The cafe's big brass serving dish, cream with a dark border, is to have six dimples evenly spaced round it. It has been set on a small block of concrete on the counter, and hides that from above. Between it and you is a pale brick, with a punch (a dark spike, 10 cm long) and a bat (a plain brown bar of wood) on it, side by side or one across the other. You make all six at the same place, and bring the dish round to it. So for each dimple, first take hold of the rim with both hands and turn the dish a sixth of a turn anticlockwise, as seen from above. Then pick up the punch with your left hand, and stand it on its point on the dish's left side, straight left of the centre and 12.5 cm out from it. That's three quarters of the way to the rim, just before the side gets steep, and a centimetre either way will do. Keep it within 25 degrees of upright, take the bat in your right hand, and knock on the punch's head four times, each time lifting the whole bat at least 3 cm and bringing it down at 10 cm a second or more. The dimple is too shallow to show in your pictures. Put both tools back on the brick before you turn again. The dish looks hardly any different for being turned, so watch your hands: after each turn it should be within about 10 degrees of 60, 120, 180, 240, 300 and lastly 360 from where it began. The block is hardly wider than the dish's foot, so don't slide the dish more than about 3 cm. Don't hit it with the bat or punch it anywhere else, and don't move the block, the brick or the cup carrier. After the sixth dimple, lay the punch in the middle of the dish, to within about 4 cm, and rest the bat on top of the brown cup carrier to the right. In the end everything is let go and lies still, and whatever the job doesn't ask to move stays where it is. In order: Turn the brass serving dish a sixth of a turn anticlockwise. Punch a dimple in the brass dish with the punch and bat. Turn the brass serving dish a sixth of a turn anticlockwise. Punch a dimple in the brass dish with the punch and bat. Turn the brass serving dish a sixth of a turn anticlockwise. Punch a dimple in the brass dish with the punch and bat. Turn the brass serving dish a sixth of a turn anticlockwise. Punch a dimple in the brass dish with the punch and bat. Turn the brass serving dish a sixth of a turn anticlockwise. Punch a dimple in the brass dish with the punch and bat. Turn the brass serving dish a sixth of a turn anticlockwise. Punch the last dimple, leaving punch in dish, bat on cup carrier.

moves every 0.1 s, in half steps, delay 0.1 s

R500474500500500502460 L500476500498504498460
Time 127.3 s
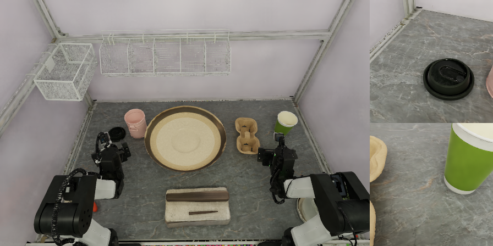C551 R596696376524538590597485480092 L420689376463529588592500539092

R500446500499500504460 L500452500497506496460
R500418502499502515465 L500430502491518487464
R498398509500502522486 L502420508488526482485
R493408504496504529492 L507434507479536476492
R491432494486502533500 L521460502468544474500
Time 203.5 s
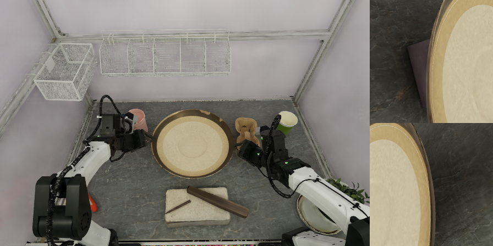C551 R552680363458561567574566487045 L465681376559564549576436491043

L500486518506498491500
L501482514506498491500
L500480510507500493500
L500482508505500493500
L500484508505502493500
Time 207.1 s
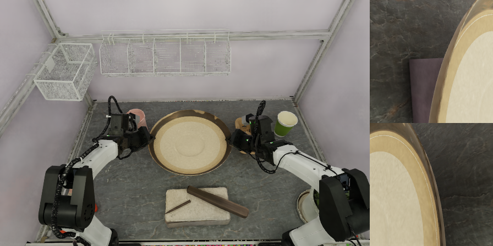C551 R542684380445562556575567500003 L466685379551565555573432512002

R475476570506466501498 L487458474522466506498
R473474571506466501498 L489460474522466508498
R471476569506466501498 L491462473522466508498
R469480561504468499498 L494468471520466508498
R480484541502480500498 L498472480518478507498
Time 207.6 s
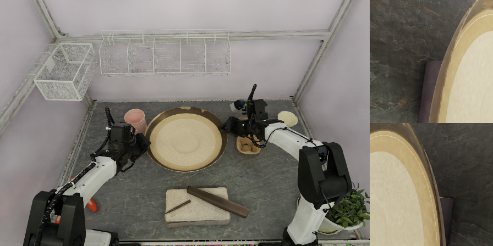C551 R536683394430559541570568522003 L462683373533564569568433530002

R484486530500484498498 L501476484514484507498
R487488525497488496498 L503480483513486505498
R488488521497490496498 L503480485513490505498
R494498509 L502490489511496506498
R502508500495504497498 L503500495511502506498
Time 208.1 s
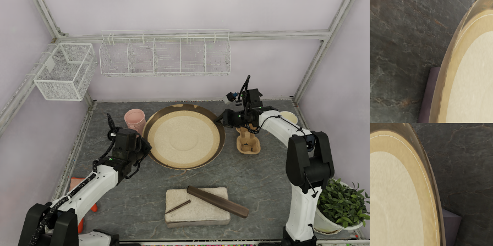C551 R533682400426558533567568531003 L462682370524563574565433537002

R504514499495506497498 L504506497511504506498
R504520499495506497498 L502508498510506508498
R504524499496506499498 L502508500510506508498
R504526499496508499498 L502510500510506508498
R504528499496508499498 L500512502510506508498
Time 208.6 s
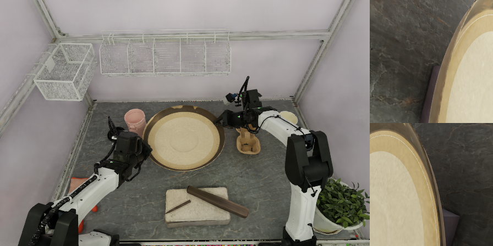C551 R533684399426558532567567532003 L462685369524563574564433537002

R504526501496508499498 L501510504510506508498
R503518504496508499540 L501504504510506508540
R503512504496508499540 L501498504510506508540
R502512500496504499535 L500500502507502505535
R498512492494500499509 L495508497500496500509
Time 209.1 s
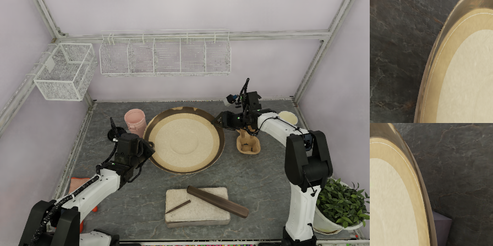C551 R533686401428559536569567529043 L464685370525560576569434530042

R498512488494498499505 L493512495497494496505
R498512488 L493514493497494495500
R496512489 L493512493497494495500
R498512488 L493510495497494495500
R498512488 L496500499499496496500
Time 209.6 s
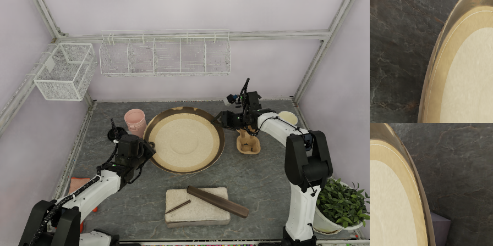C551 R534686401428559536569567529050 L463687369524561576569434530049

R498512490
R496510491
R496508493
R496504493
R497502495
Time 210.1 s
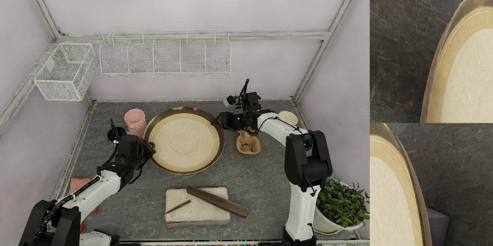C551 R534688400428561534569567527050 L463687369524561576568434531049

R497500496
hold
R498496500
R498496500
R498496500
R498496500
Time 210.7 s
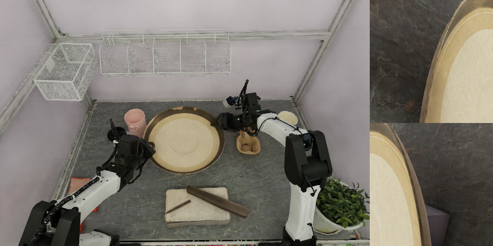C551 R533688399428560534569567527050 L463686370524560576568434531049

R498496502
R498496502
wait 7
R500496502
hold
hold
hold
R519482492 L494486479
R540466484 L487470458
R557454470504498499500 L488462441497506505500
R570438462510498498500 L493468434494514509500
R573432449518494496507 L505490434487528519500
R565440436524488495507 L516502436485538525500
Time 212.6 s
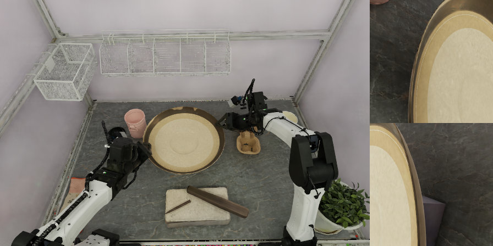C551 R540684397428561534569566529051 L461677362525557578570433526049

R557458427525484493500 L528502437485546529500
R554472422525484493500 L537494440488552531500
R545478418525484493500 L544486442492554530478
R538480413527484493500 L549488441492556530478
R521482410527482493500 L549492439491556528487
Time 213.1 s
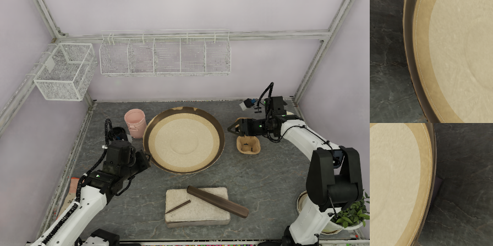C551 R551678383427558536568557545056 L465676351533567567586450507028

R511486410529482492500 L547494440491554528500
R499490414529484492500 L547494440491554528500
R492496418531486494500 L547492442492554530500
R487496423533486493500 L547494442492554530500
R479498427533484493500 L546500444492552530500
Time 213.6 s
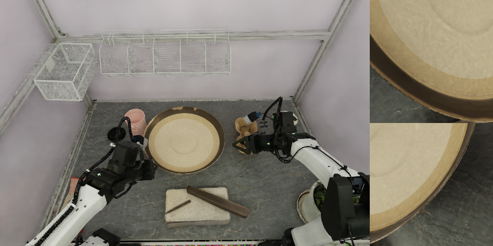C551 R551678365426556537565547560056 L474674341540574553591466478027

R478498429533486491500 L542510445490550533500
R480500431533488491500 L540512445490548533500
R482504430533490491500 L538510447492548532500
R485508434533492489500 L537510450492548532500
R485510436533492489500 L537512450493548534500
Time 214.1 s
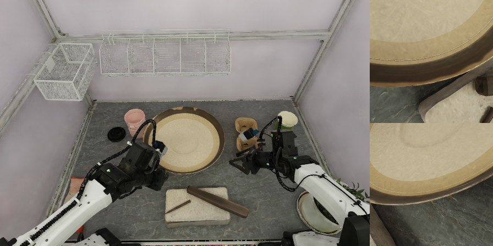C551 R545678348423552537558533575056 L483676332542583538584480450027

R485510438533494489500 L537514452493548534500
R487512437531494490500 L537516452493546534500
R487512437530496488500 L533516453495546534500
R488514439530496488500 L533516453495546534500
R488516441528496488500 L533516453495546534500
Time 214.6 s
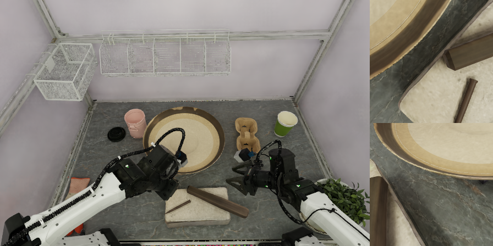C551 R539679332421549537549516586056 L492678323535590524567493426027

R494518448527500491500 L530514457495544534500
R496520458523502491500 L525514460494538532500
R500520469518506490500 L518512466495532527500
R506518489511510492500 L505510475494522522500
R509522494507512493500 L496506482495512515500
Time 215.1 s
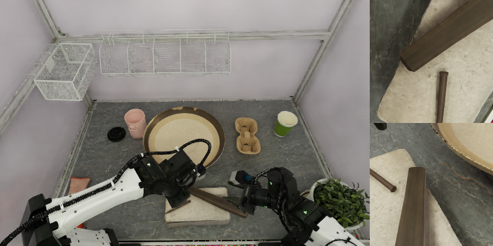C551 R535679321418545537542500591056 L499680318528595516549501413027

R511524496505512493500 L493504487496506511500
R508524490505510495500 L494502489496502509500
R509520492503510495500 L496502489496502509500
R507520495503512495500 L496502489495502507500
R507520496501512496500 L498502492495502507500
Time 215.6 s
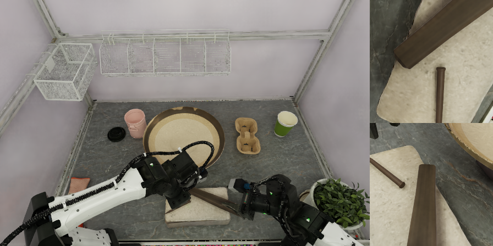C551 R534680317419544538540493592056 L498680317525596515546502411027

R507520496502512498500 L497504495497500505500
R510518500502512498500 L499504496
R511516506500512498500
R512514510498514498500
R513514512498514498500
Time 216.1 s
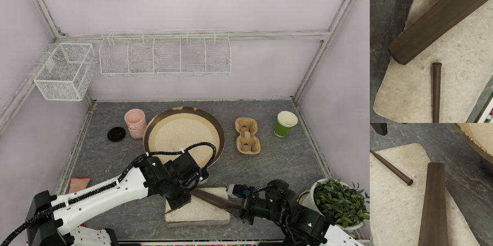C551 R534681315419545539539491592056 L498680316523596514545502411027

R510514510498512500500
R510512510498512500500
R510512510498510500500
R508508509498510500500
R505504507498506502500
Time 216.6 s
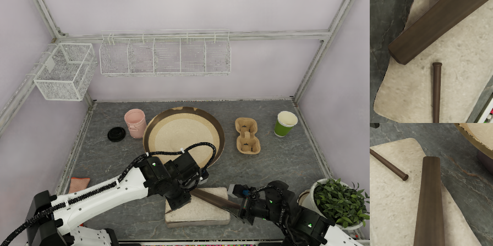C551 R535682315421546541542491590056 L498680316523596514545502411027

R503500505
hold
R498496502
R498494502
R498494502
R498494502
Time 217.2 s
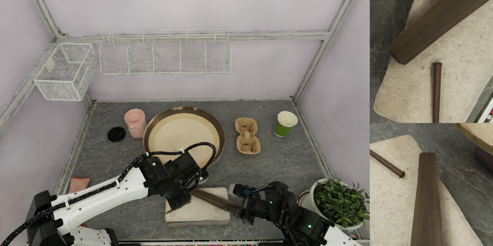C551 R535683315422546542543492590056 L498680316523596514546502411027

R498494500
R496496501
R498496498
R498498498
hold
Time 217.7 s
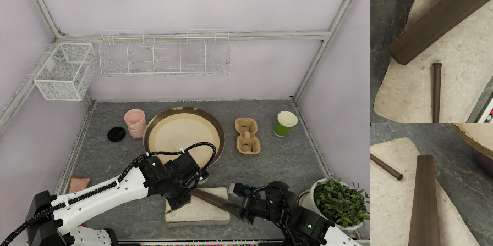C551 R535682316422545543544492590056 L498680316523596514546502411027

hold
R505522495492500491500 L498526500494500509500
R513544491486500482500 L500552502487500519500
R516564489479500476500 L498574500483500526500
R520580486474500471500 L496580501483500528500
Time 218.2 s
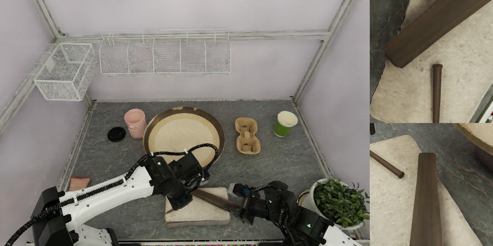C551 R535685316423549541543493590056 L498687316515599509546501411027

R520580486474500471500 L493572497484500524500
R517576484474500473500 L491566496486500523500
R516564487479500476500 L489554496487500519500
R514556487482500479500 L487544496489500516500
R512540487487500486500 L489526496492500512500
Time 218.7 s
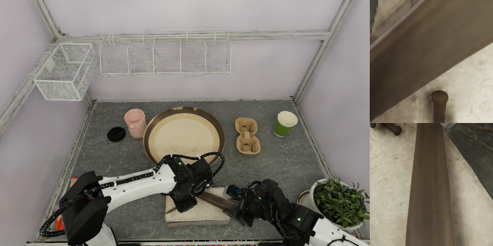C551 R537696315431564534543499590056 L498700316501600500545500411027

R512528489492500489500 L489512496495500507500
R511518492495500493500 L489510494495500507500
R509514492496500493500 L489510496495500507500
R509514492496498493500 L489510496495500507500
R509514492496500493500 L489510496495500507500
R511514494496500493500 L489510496495500507500
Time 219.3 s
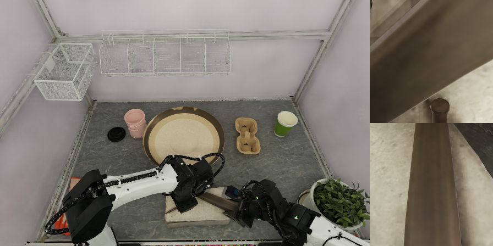C551 R537698314432566533543500590056 L498700316501600500545500411027

R509512494497500495500 L489510496495500507500
R507508496 L489510496495500507500
R504506499 L489510496495500507500
L489510496495500507500
L489510496495500507500
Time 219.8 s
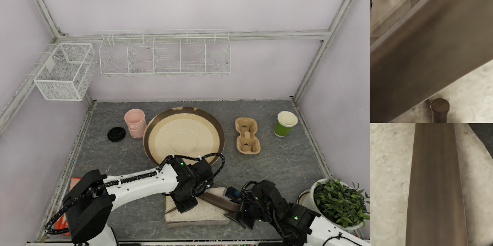C551 R538699313434568531543501590056 L498700316501600500545500411027

L489510496495500507500
L489510496495500507500
R500498500500500500460 L489510496495500507472
R500498500500500500460 L489510496495500507472
R500498502500500500462 L490510492493500505489
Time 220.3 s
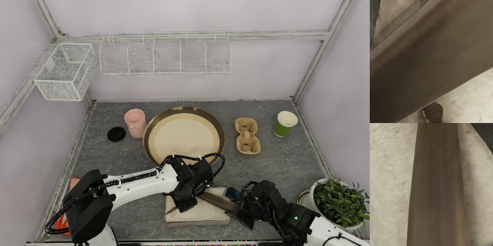C551 R538699313433568530542501591031 L498700317500600502546501411009

R501498504502502500470 L490510492493500505491
R501498504502502500470 L490510492493500505491
R501498504502502500470 L490510492493500505491
R501498504 L490480492493500505491
L490450492493502505491
L493446493495502503491
L495428495502500491491
